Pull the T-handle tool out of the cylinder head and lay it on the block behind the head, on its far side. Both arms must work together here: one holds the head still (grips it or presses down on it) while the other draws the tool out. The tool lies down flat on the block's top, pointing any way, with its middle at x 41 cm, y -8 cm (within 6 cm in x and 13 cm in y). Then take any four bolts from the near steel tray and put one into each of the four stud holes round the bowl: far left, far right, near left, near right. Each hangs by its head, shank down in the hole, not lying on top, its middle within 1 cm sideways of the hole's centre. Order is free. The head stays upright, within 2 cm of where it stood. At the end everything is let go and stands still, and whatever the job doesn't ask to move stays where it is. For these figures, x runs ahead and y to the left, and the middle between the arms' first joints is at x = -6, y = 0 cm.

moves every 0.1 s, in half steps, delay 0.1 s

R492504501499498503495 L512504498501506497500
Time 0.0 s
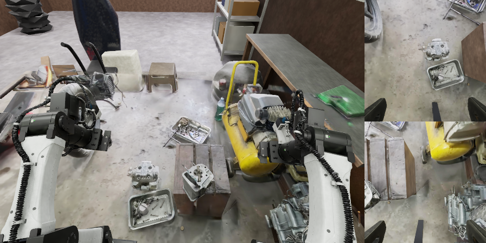C545 R579627334503589545600500493094 L422624345502587550600502492094

R484508501496496506495 L527508497503512495500
R461520505490492514491 L561520492506530487500
R439530506486488522491 L595522489512548479500
R407544506480482534491 L623520484518562473500
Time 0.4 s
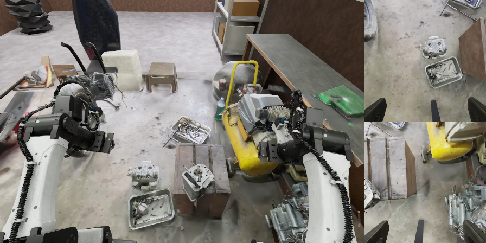C545 R578628335501590543600501495084 L426628345507588547599499486094

R389552504474480542491 L635514488523568467500
R378556501470478548491 L642516490524572464500
R375556498468478549491 L643516492524572464500
R372554497467478551491 L645514491523574463500
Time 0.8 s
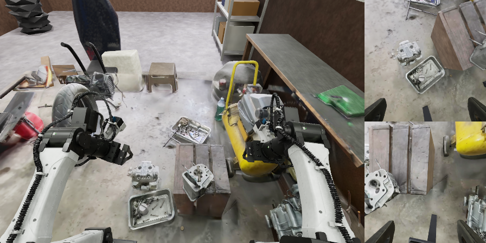C545 R564636338482593533598517505071 L445636342534583543589487456094

R370550495467480551491 L644510489525574462500
R370548497469480551491 L645508487526574459500
R372548501471480552491 L647510486526574458500
R382548502474482549491 L652512487525576456500
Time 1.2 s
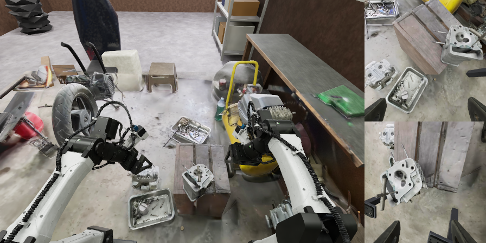C545 R546645338461591514592538511058 L466642339560574531565478427094

R393548502477484546491 L656518487525578456500
R409550499483488537491 L646520489522570459500
R420550495486490532491 L633516489521562461500
R437546494490492527491 L614510493520550466500
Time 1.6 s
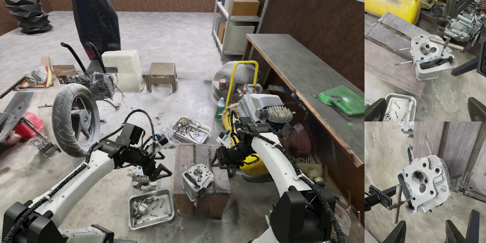C545 R533655338445584500583554513044 L489650337578561509531474409094

R446542495493494522491 L601510493517540469500
R459528497494496519491 L578508493513530475500
R465518497495498516491 L559502493510524480500
R473506496496498514491 L534494495507516483500
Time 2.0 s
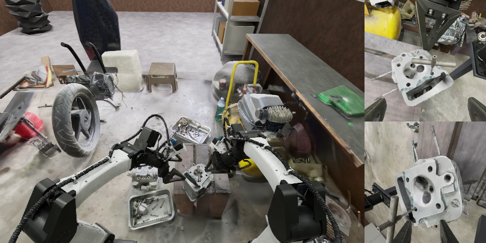C545 R527663338440580497579560514031 L503654336585553498511477403094

R478500493495498510491 L521490495504510488500
R480498492493498511491 L512490492503508490500
R482496489492498509491 L509492490499508492500
R484496489492498509491 L507494489497508492500
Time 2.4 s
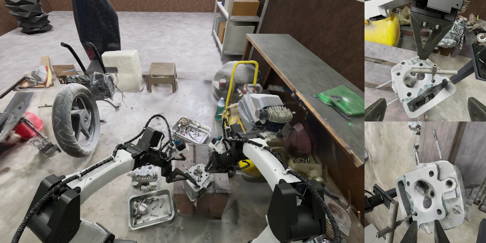C545 R526664339439579498578560515018 L505654337587550497508480402094

R484496489492498509492 L506496487498508494500
R486498490492498507494 L505498490498506494500
R491500492494498506495 L504500492
R496500495497500503495 L503502495
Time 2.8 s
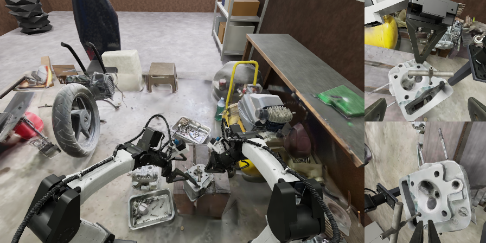C545 R524663338437577496576563514004 L506653336588548495505479402094

R499498496
R501498496
R501498497
R501498497
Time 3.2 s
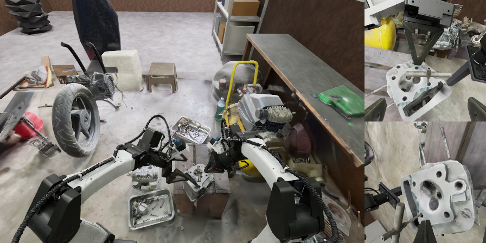C545 R524663338436576495575564514000 L506653336588547494504479402094

R501498497
R501498497
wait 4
R499512490 L516506499501500497500
R494528483 L533514497501502496500
R493532485 L543518496500502494500
R493520498508500499500 L543514502500500494500
R496504512513500502500 L529504509500496494500
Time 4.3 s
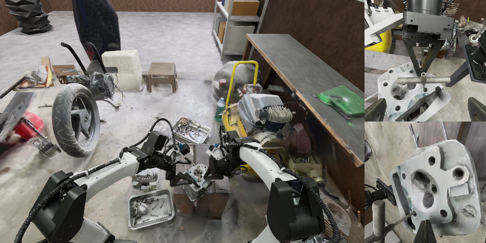C545 R523669333436577490576564510000 L511656333589545490500479402094

R499500515513500502500 L525498513501494496500
R499504515513500500500 L521500512501494497500
R500506513511502501500 L522504509499494498500
R499508511508502499500 L516506511500492500500
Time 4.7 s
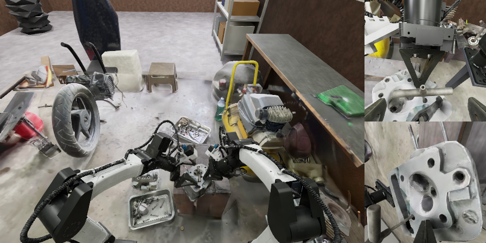C545 R523670333436576492575565511000 L515657333590543489498480402094

R501510510508500499500 L515506512498492501500
R501514510506500498500 L515506512499492503500
R503516508505500496500 L516506511499492503500
R504518507505500496500 L515506512501492502500
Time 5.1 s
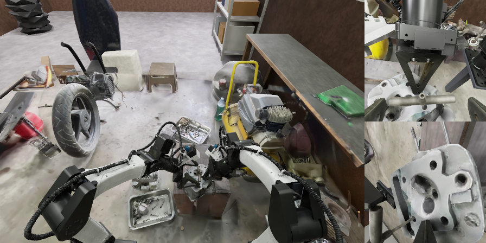C545 R522670334434575493574566512000 L518658333590542489497479402094

R506518504504500494500 L509502514500492500500
R506518504504500494500 L505500515500492500500
R508518506502500493500 L503500514501492502500
R508518506502500493500 L500500513499492503500
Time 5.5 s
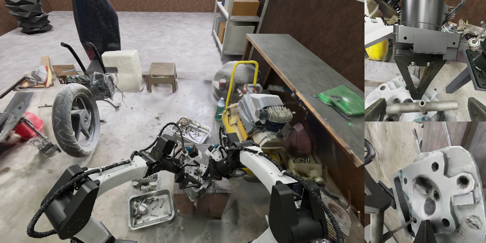C545 R522670334434575494574566512000 L519659333590542489498480402094

R508518506502500493500 L500500513499492503500
R508518504502500493500 L500500513499492503500
R508518504502500493500 L501500510501494502500
R507516502500500494500 L501498508
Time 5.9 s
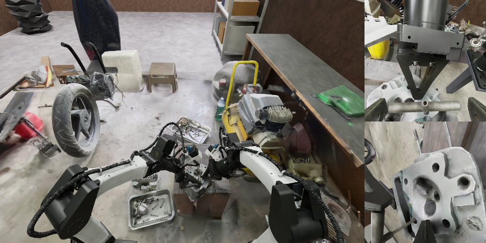C545 R522670334433574494573567513000 L519659333590543491500479402094

R507516502500500494500 L502498506
R507516502500500494500 L501498504
R507516502500500494500 L501496502
R507516502500500494500 L500496500
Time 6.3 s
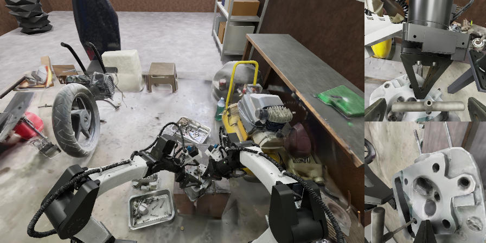C545 R522670334433574495573567513000 L519659334590543492501479402094

R507516502500500494500
R507516502500500494500 L500496500
R507516502500500494500
R507516502500500494500 L500496500
R507516502500500494500
R507516502500500494500
R507516502500500494500 L500496500500500500495
R507516502500500494500 L500496500499500498495
R507516502500500494500 L500496500499500498491
R507516502500500494500 L500496500500500500491
R507516502500500494500 L500496500500500500491
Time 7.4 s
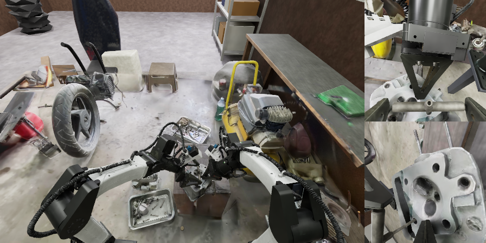C545 R522670334433574495573567513000 L519659334590543492501480402085

R507516502500500494500 L500498500500500500491
R507516502500500494500 L500496500500500500491
R509516501500500494500 L500498500500500500491
R509516501497500492500 L500498500500500500491
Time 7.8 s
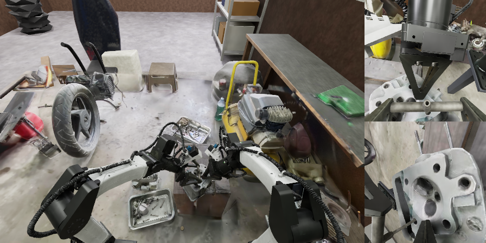C545 R522670334433574495573567513000 L519659334590543492501479402076

R508516499497500492500 L501498502500500500495
R508516499497500492500 L501498502500500500495
R509516501500500494500 L501488502500500500495
R509516501500500494500 L501480504500500500506
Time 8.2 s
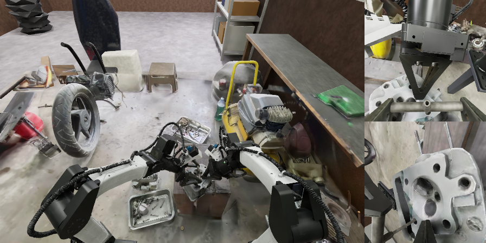C545 R522670334433574495573567513000 L519659334590543492501479402076

R508516499497500492500 L499454509
R508516499497500492500 L496432514
R508516499497500492500 L494410515
R508516499497500492500 L491396516
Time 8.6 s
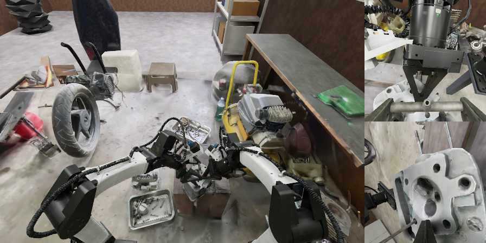C545 R522670334433574495573567513000 L520653335590544491501478402076

R508516499497500492500 L487392517
R508516499498500494500 L482392517
R508516499498500494500 L483412512
R508516499498500494500 L484436508
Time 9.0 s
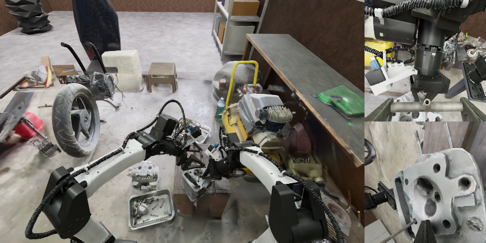C545 R522670334433574495573567513000 L520635339590542493502480402076

R508516499497500492500 L485476499
R508516499497500492500 L489504493493504504500
R508516499498500494500 L492516494493504504500
R508516499498500494500 L494514496494504502500
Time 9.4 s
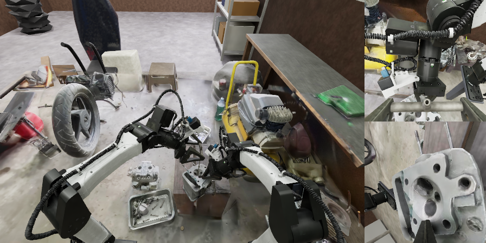C545 R522670334433574495573567513000 L519628340590542494502481402076

R508516499498500494500 L496510499
R508516499497500492500 L496508499
R508516499497500492500 L497508499
R508516499498500494500 L499506498
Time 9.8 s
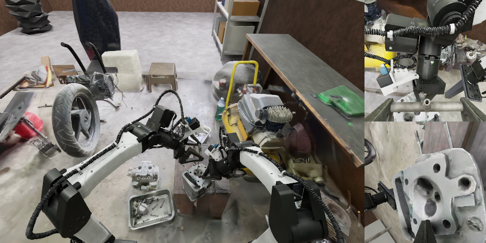C545 R522670334433574495573567513000 L518629340590543493502480402076

R508516499498500494500
R508516499498500494500
R508516499498500494500
R508516499497500492500
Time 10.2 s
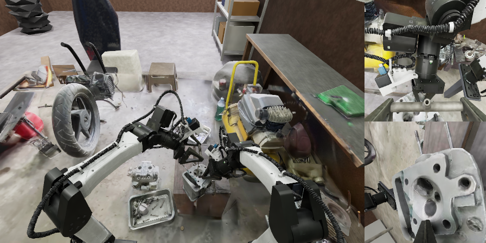C545 R522670334433574495573567513000 L518629340590543491500479402076

R508516499497500492500
R507504502498500494500
R508492504498500494500
R513462508500500494507
R518434515500500494507
R534414506507498496520
R544406492511496502517
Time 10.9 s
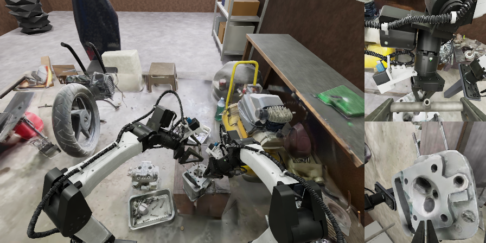C545 R523667336437577496576563514007 L518629340590543491500479402076

R552428447531494504509 L502504512
R548436412553490507500 L506506523502498499500
R515446400569486510500 L511510558503498497500
R485456425578484512500 L516504585508498493500
